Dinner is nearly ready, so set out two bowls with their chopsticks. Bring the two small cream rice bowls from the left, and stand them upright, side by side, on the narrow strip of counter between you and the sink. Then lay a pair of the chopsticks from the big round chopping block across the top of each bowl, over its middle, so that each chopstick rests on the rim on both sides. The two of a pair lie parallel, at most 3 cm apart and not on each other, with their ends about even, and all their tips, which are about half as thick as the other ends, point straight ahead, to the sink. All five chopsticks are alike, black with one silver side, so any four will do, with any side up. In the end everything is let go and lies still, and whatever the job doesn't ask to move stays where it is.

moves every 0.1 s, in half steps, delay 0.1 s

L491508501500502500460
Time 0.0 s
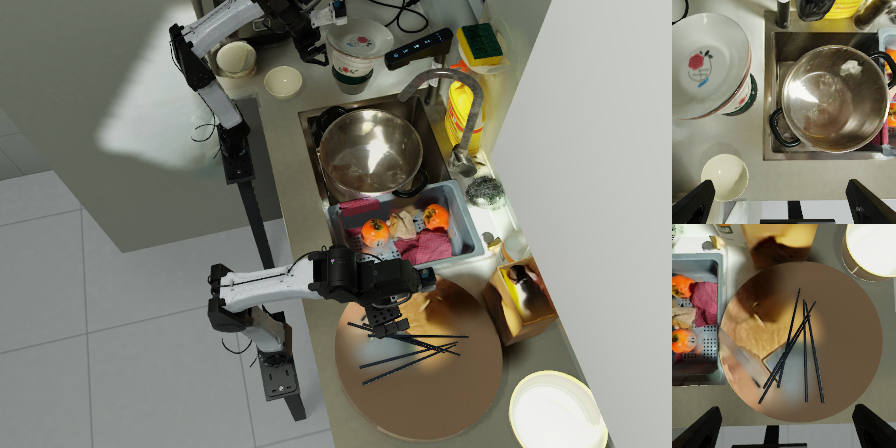C563 R526783351547588509522499402095 L488784523545589510522500402095

L482516503500502500460
L462532506502510507460
L445536507504516508478
L428548514511532516487
L417562515516546522500
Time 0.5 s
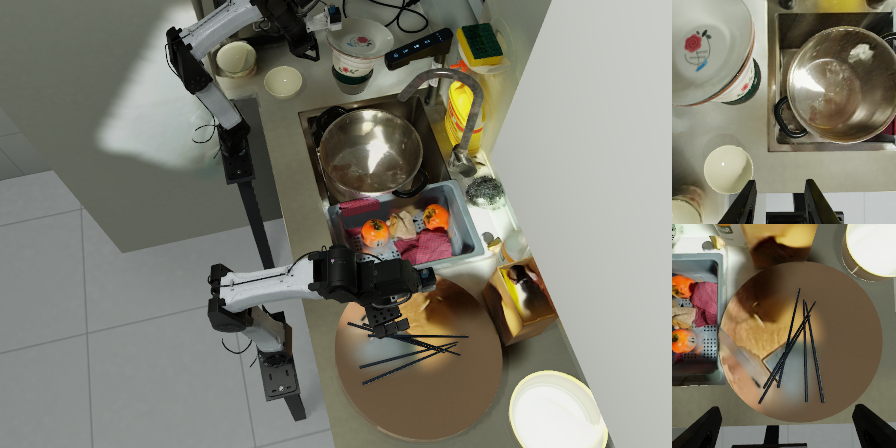C563 R526783351547588509522499402095 L482790525540591510520502402035

L405580521526562530500
L395594524532574536500
L395600530541582535500
L401600539546588532500
L417594540548586527500
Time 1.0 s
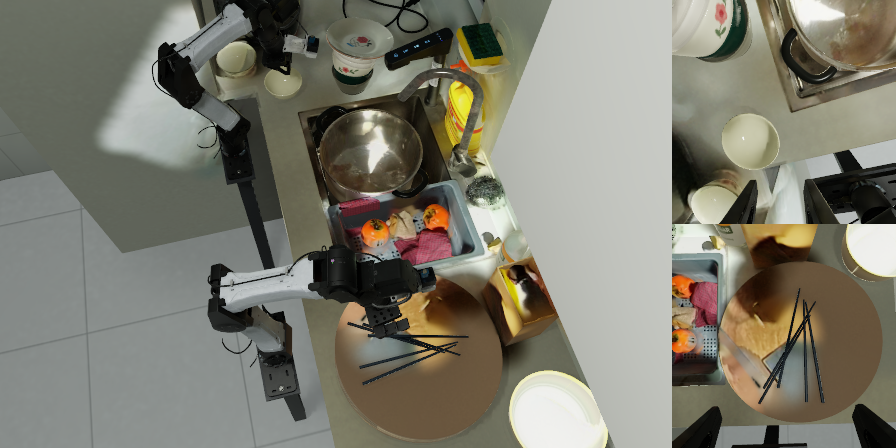C563 R526783351547588509522499402095 L464807530525596511490514401035

L432588539546582521500
L453574533537570515500
L465564530530556510500
L478546522519540506500
L485536514509526505500
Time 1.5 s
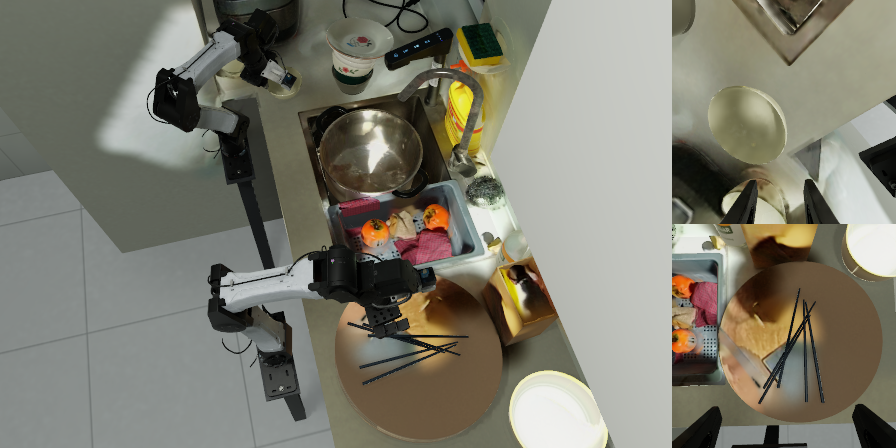C563 R526783351547588509522499402095 L447828536518595524448530420035

L496516505504518501500
L501508498500512500500
L504504495499508497500
L503504492
L501504490
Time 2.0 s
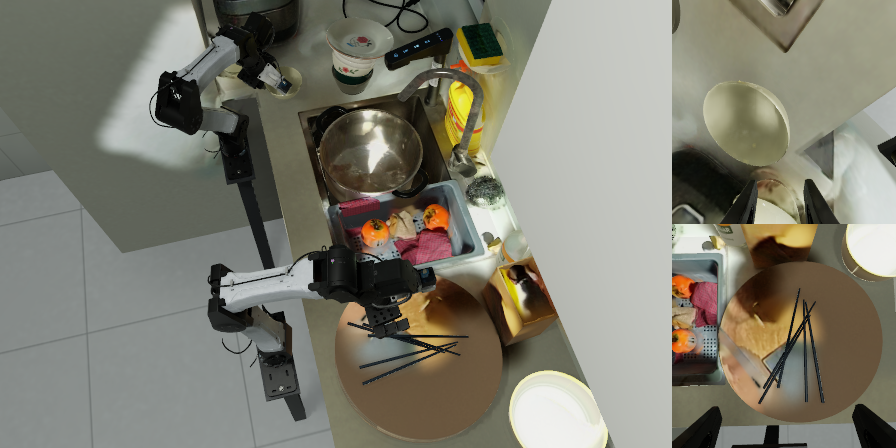C563 R526783351547588509522499402095 L446831538518595527441533426035

L502504488
L500504487494502498500
L500504487494502498500
L500504487494502498500
L500504487494502498500
L500504487494500498500
L500504487
L500504487
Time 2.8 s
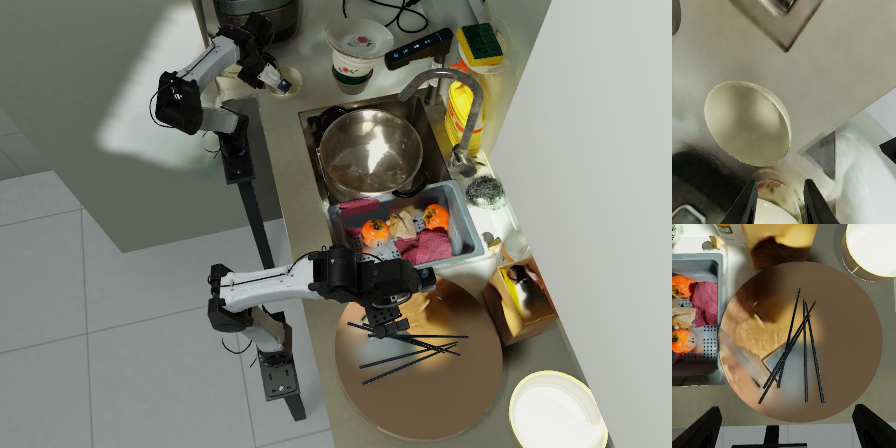C563 R526783351547588509522499402095 L446831538519594527440533427035

L500504487
L500504487
L500504487
L499504489
L499502491
L500502494
L499502496
L499500496
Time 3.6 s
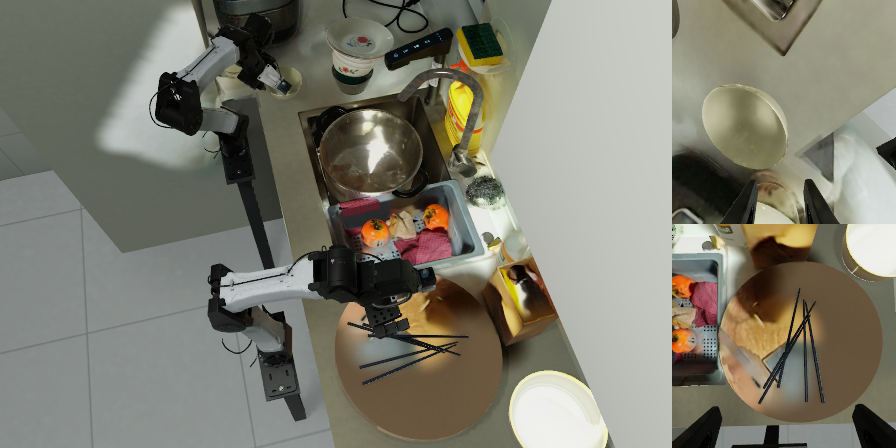C563 R526783351547588509522499402095 L446831537519595526440532427035

L499500496
L499500496
L499500496
hold
L503512505501500498500
L506522515503500497500
L510540522
L513550530505500497500
L515554532505500497500
L516556533
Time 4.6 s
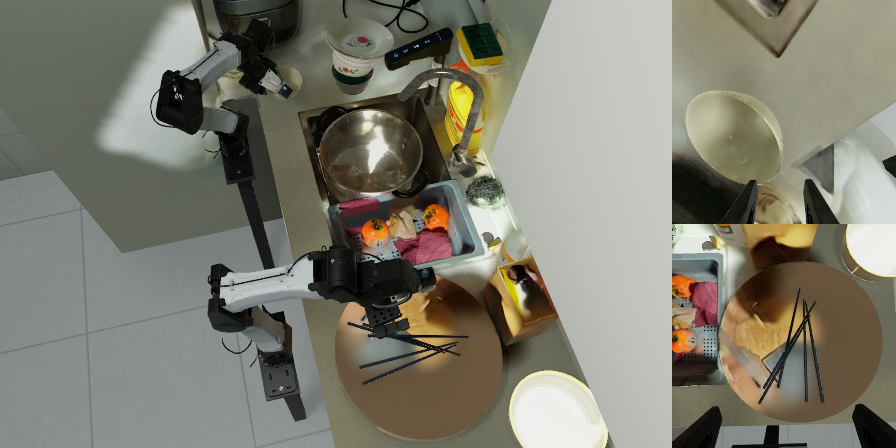C563 R526783351547588509522499402095 L446838538519595525440532426035

L516544528505500497500
L515534526508500496500
L512518521508500496500
L508512515505500497500
L507506511
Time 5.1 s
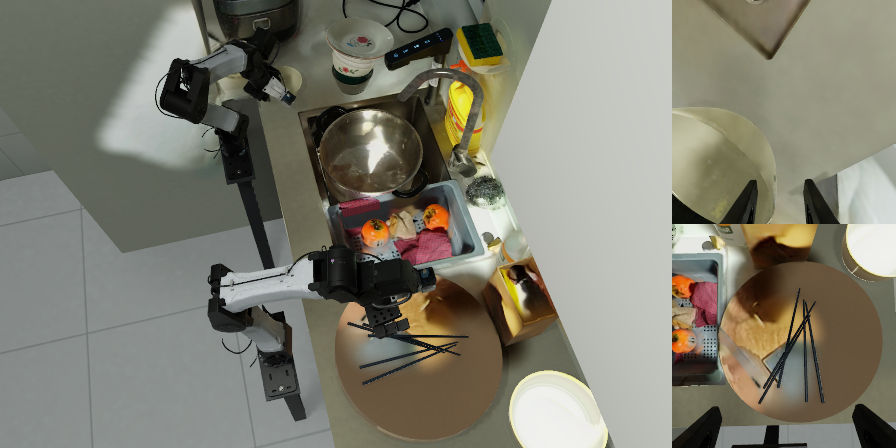C563 R526783351547588509522499402095 L448847540519595524440531426035

L504504508
L503502505
L503502505
L501502504
L501502504
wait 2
L503502503
hold
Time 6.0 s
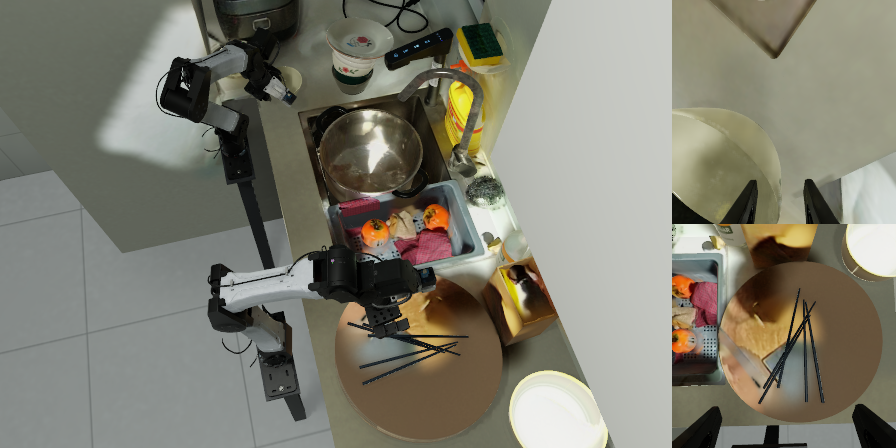C563 R526783351547588509522499402095 L448848541519595525440532426035

hold
hold
hold
L499500502500500500465
L499500502500500500465
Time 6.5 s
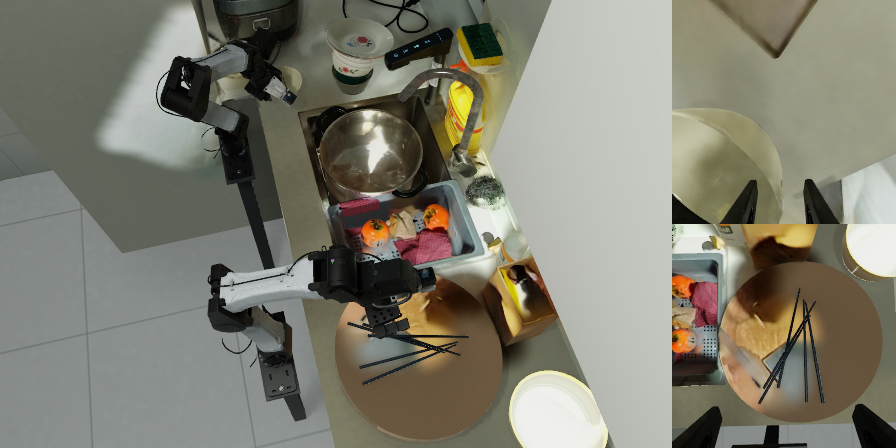C563 R526783351547588509522499402095 L448848541519595525440532426024

L500498500500500500486
L500500500500500500495
L500500500500500500495
L500500500500500500495
L498490493497500501495
L498482487495500503495
L499464478496500505495
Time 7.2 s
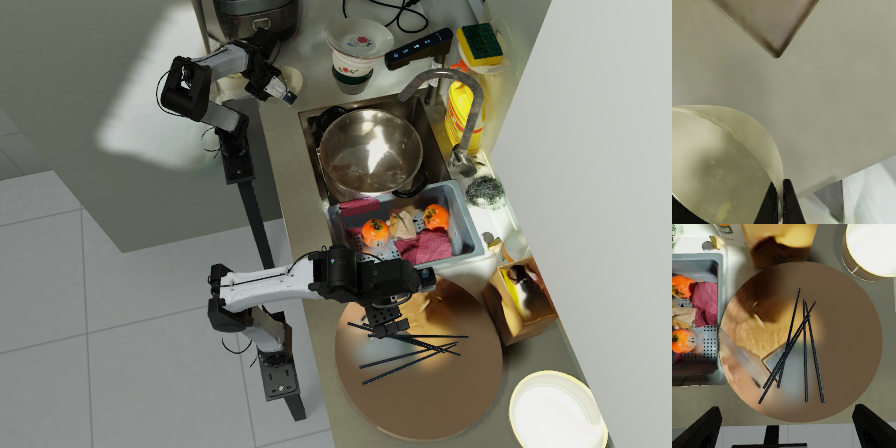C563 R526783351547588509522499402095 L448848541520595525441532426005

L502448475
L512434464
L520426460506496502495
L532430443508494503495
L535438432508492503495
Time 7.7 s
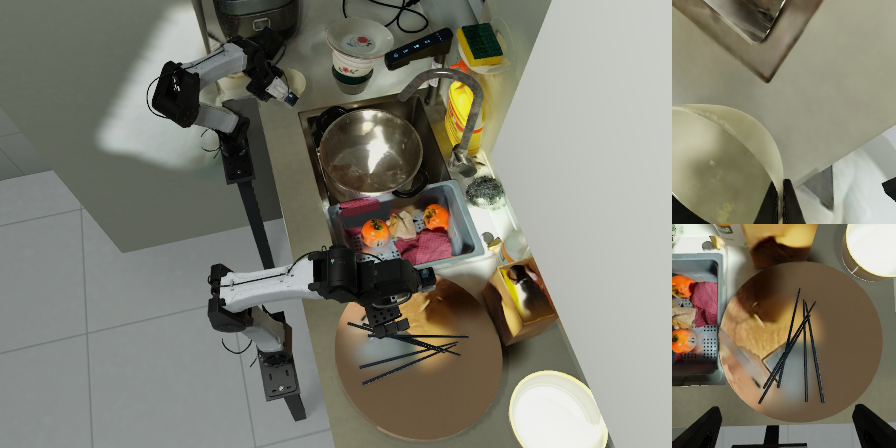C563 R526783351547588509522499402095 L452840533519596522436529428005

L544452413508492501495
L549458404509490497495
L556466388508490494495
L563468382508488490495
L557472373506486489495
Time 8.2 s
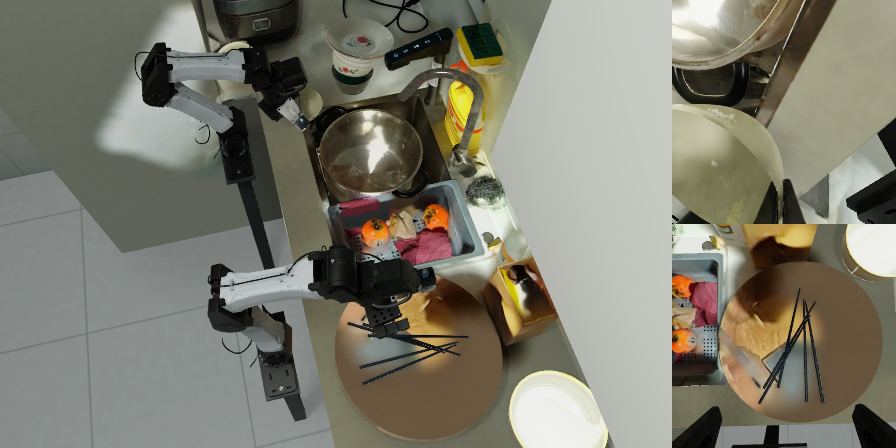C563 R526783351547588509522499402095 L463835509520596520425528440005

L552476368504484489495
L542474362504486487495
L535472358503488484495
L523474354503490484495
L513478353503492484495
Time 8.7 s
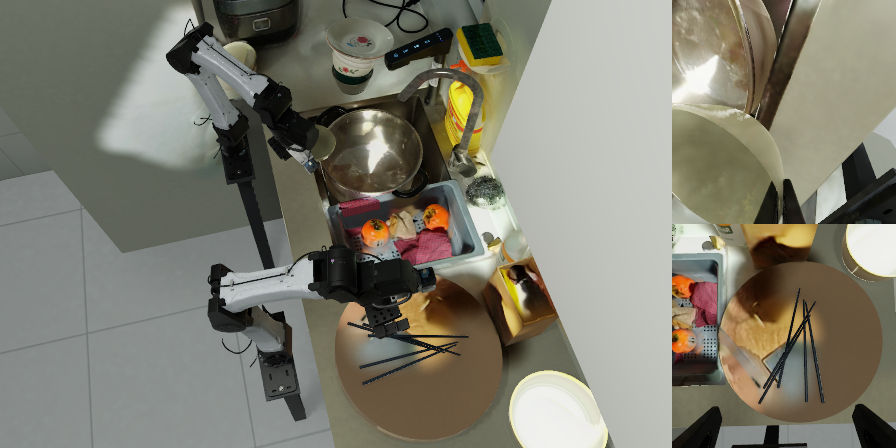C563 R526783351547588509522499402095 L470834476520596518420527447005

L504480356503494486495
L499480356503496486495
L498488367503496486495
L497494375504494487495
L499508394504492489495
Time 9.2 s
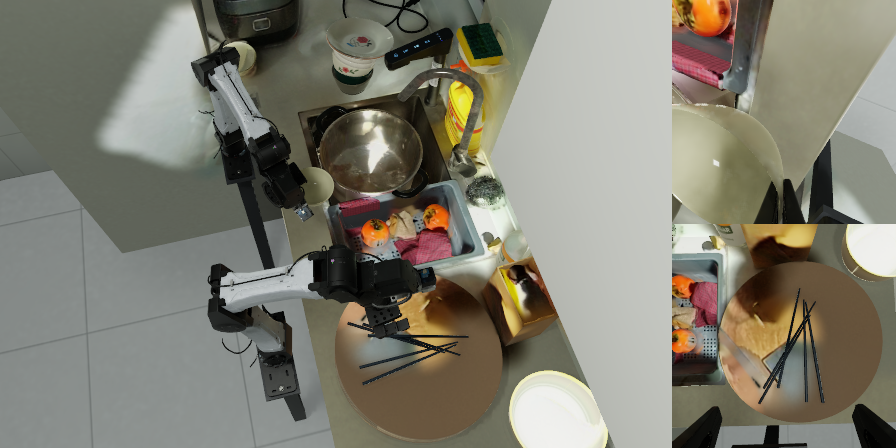C563 R526783351547588509522499402095 L468835442523596515417527451005

L502516406504492489495
L505526428504492489495
L508532439502492488495
L511534460500494487495
L514534471500496487495
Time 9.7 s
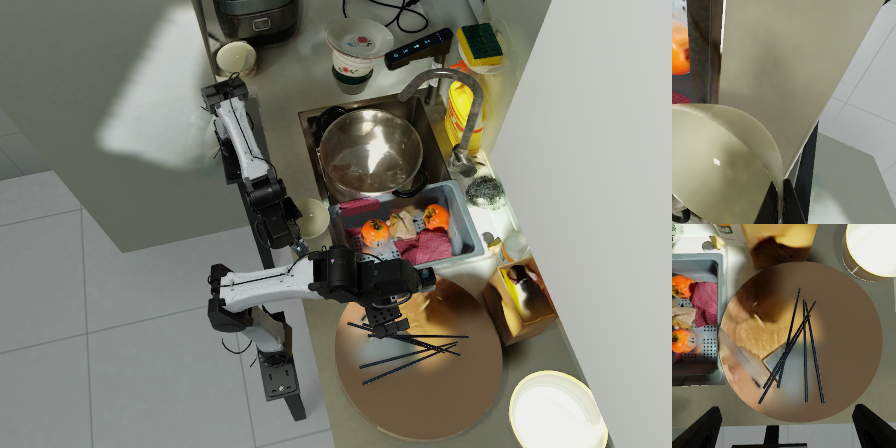C563 R526783351547588509522499402095 L465842425523596517418528450005

L516524484500496487495
L514520496504498489495
L513510504506498489495
L511504510507500492495
L511504510507500492495
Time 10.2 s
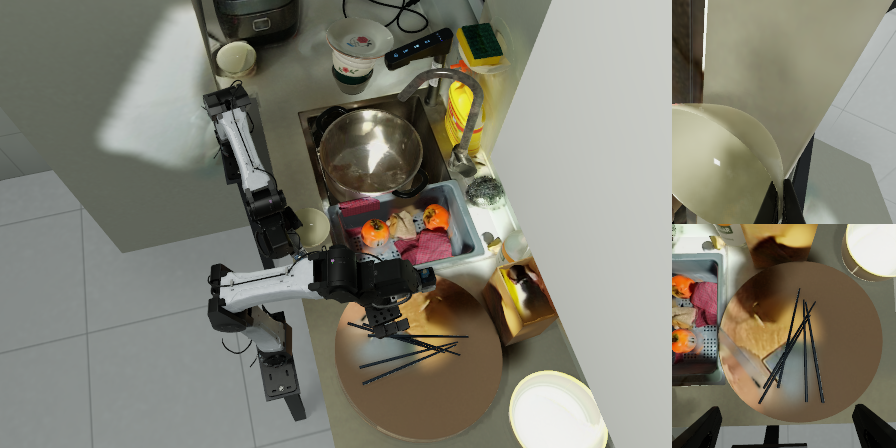C563 R526783351547588509522499402095 L465848420524596515420528448005

L509504511507500492495
L509504511507500492495
L509504511508500494495
L509502511508500494495
L509502511508500494495
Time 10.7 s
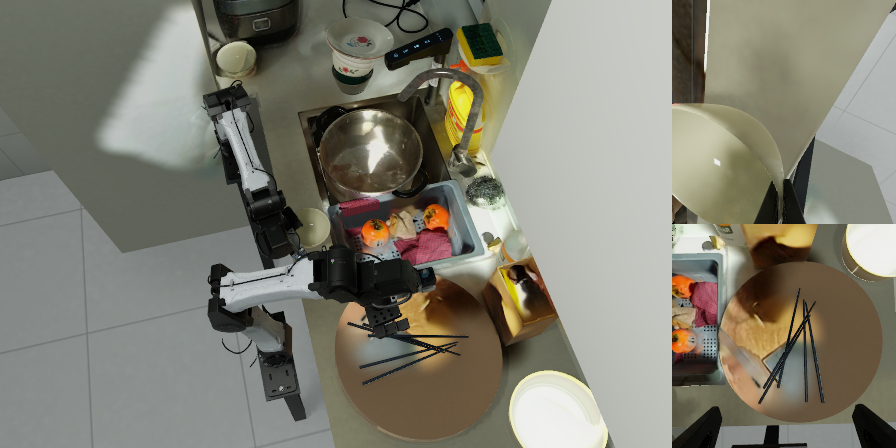C563 R526783351547588509522499402095 L466848421525596515420529448005

L507502511508500494495
L509502511508500494495
L509502511508500494495
L509502509508500494495
L507502511508500494495
L509502511508500494495
L509502511508500494495
L509502509508500494495
L509502511508500494495
L509502511508500494495
L509502509508500494495
L509502509508500494495
L507502511508500494495
L509502511508500494495
L509502511508500494495
L509502509508500494495
L509502511508500494495
L509502509508500494529
L509502509508500494529
L509502511508500494522
L509500509506500494500
L509500509506500494500
L509500509506500494500
L504488514510500495500
L499476516512500496500
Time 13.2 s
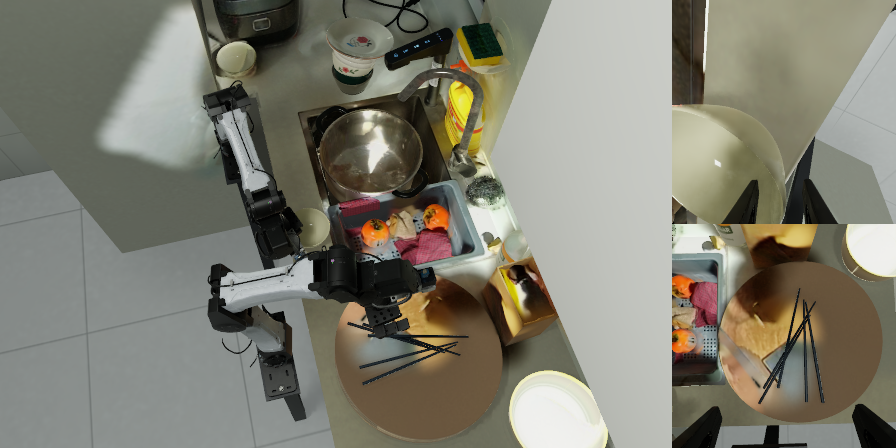C563 R526783351547588509522499402095 L466848421525596516420529448033

L491450520511500497500
L487426519509500497500
L489402539506500496500
L492384561502500494500
L504384602500496494500
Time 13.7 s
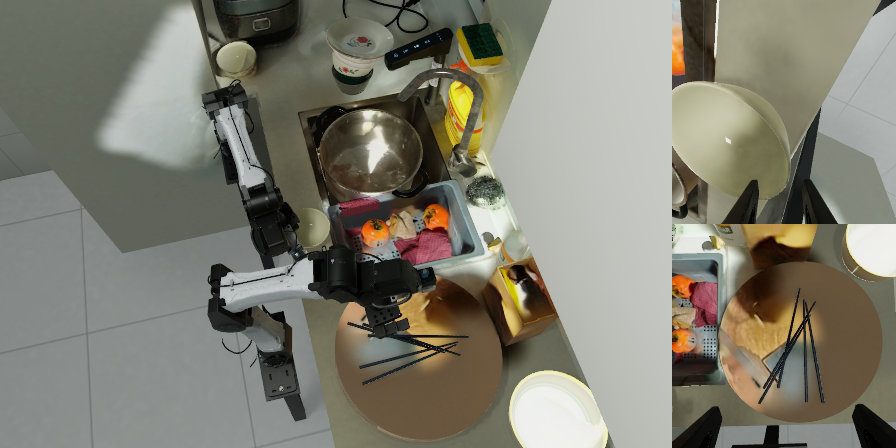C563 R526783351547588509522499402095 L463841423524595519420531449033

L515396633503492492500
L527432667508482494500
L534458678512478496500
L531476679511476497500
L530482675509476497500
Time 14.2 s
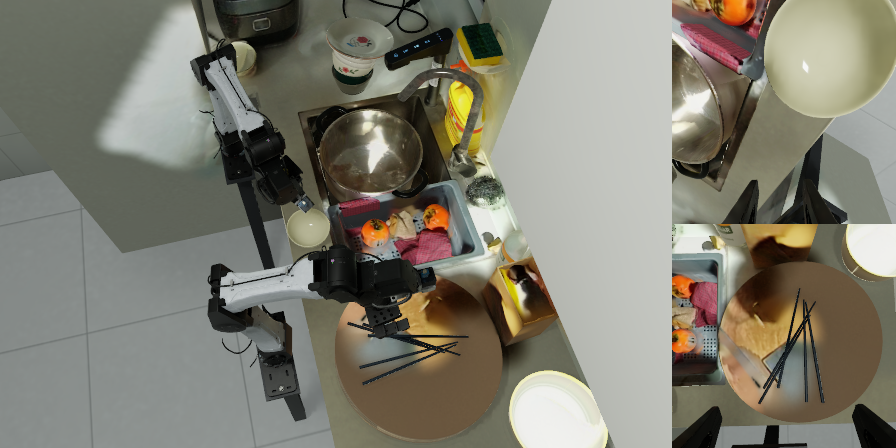C563 R526783351547588509522499402095 L467826448524595519428531438033

L523482672508476496500
L517484670508476496500
L509486669509478497500
L501488667509480497500
L492490664509482497500
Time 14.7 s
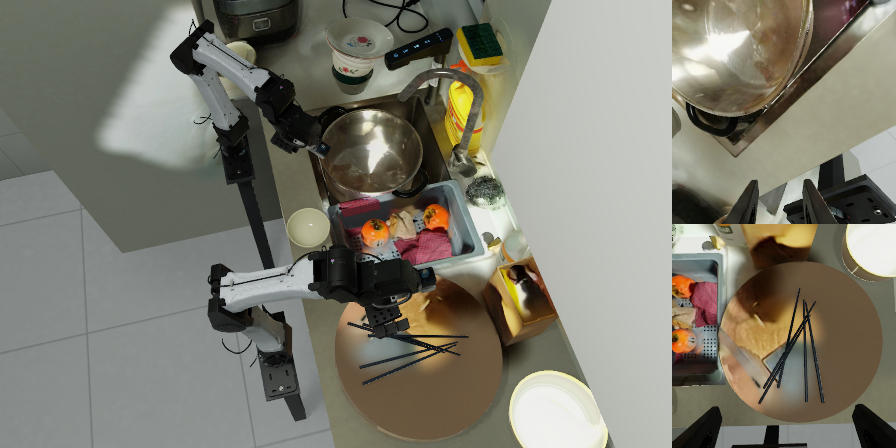C563 R526783351547588509522499402095 L472825483519595526447532421033

L486490662508484496500
L477490657508486496500
L470492654507488498500
L455496643507490498500
L442500637505492497500
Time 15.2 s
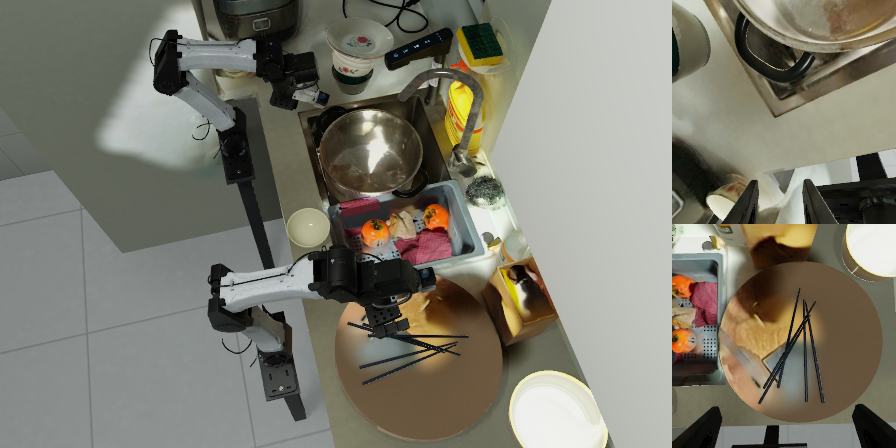C563 R526783351547588509522499402095 L465824518512594533471535411033

L422504621505494497500
L410504611505494497500
L398506592508498496500
L393508582508502496500
L396508565507510498500
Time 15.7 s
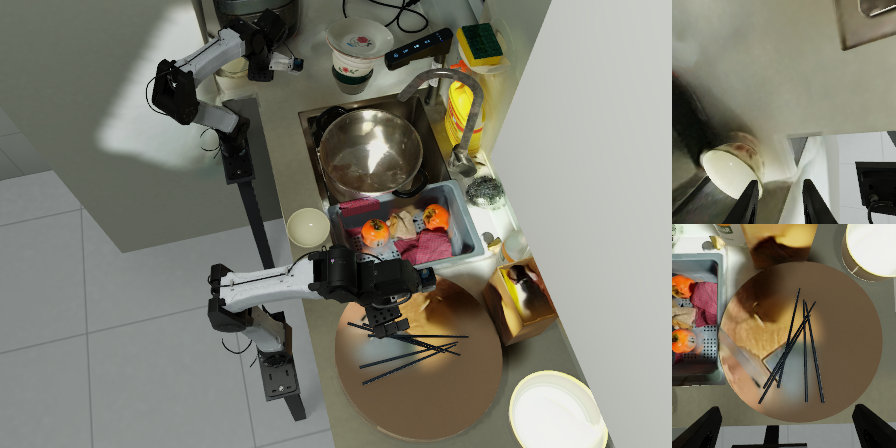C563 R526783351547588509522499402095 L443826543503594535493535407033

L408506556507518498500
L427506541507524498500
L439506532506526500500
L457506522506526502500
L469502517506522502500
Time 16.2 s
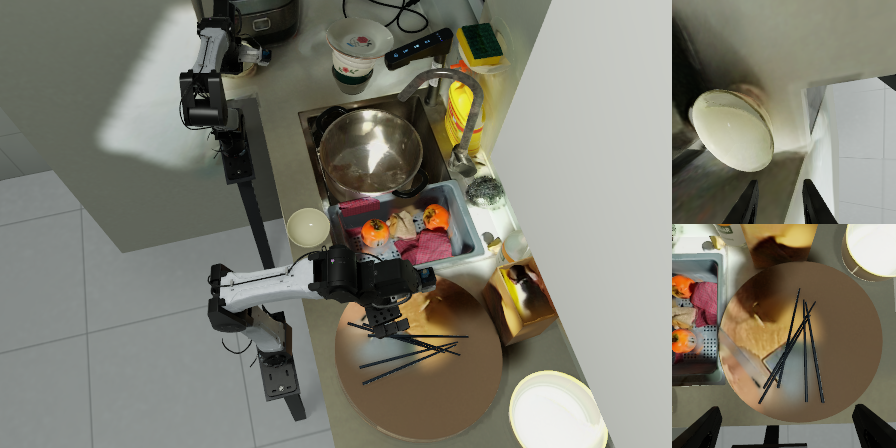C563 R526783351547588509522499402095 L422829551501594535496535407033

L488500511504518501500
L500500506504514499500
L507498504503512497500
L507496504503508497500
L505496504503506497500
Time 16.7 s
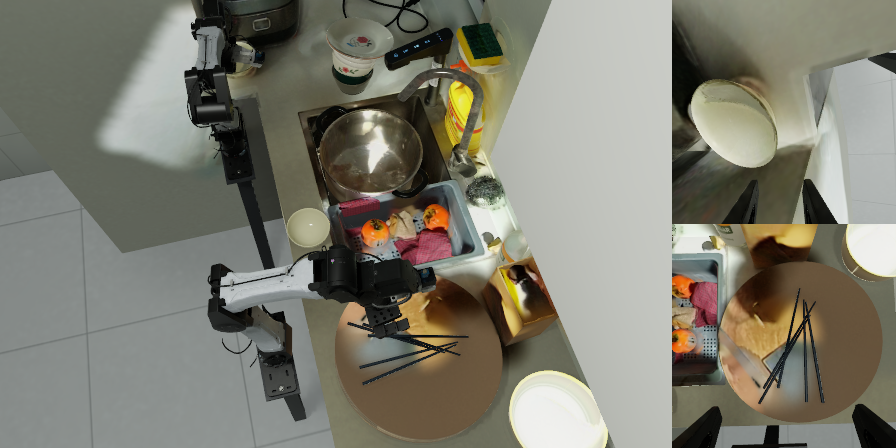C563 R526783351547588509522499402095 L418830552502593536490536407033

L505496504503504497500
L505496504
L505496504
L505496504
L505496504
L505496504
L505496504
L503496503
L501498503
